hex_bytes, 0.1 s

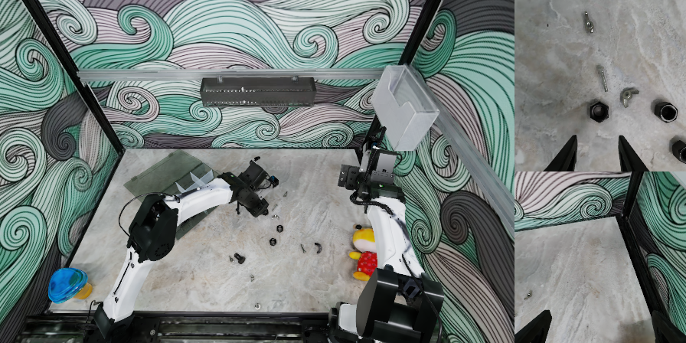R 320 621 506, 16 64 76, 98 0 -21, 92. L 5 805 506, 35 90 25, 61 -1 -79, 38. Camera 866, -1 76 64, 100 1 0

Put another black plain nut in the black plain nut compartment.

8008008008008008000007FB80384C800800800947
